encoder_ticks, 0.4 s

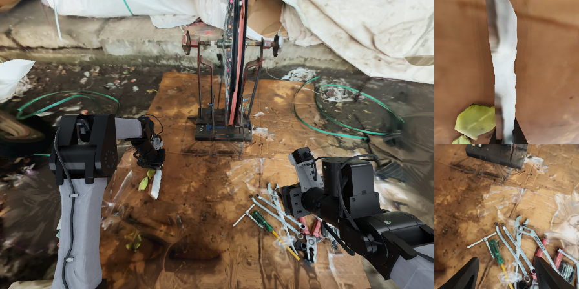R joints 9 54 28 -22 -3 -5, 265 -189 247, 63 17 -76, 27 -96 0, 65. L joints 3 151 105 -44 8 1, 458 254 23, -1 -13 -99, 3 -99 13, 8. Camera 52 5 711, 61 0 -79, 1 -100 0
2153,2667,2363,1801,2011,1992,65,2085,3766,3240,1544,2143,2060,8

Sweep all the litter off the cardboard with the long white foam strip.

2153,2667,2363,1801,2011,1992,65,2191,3778,3282,1511,2058,2183,2
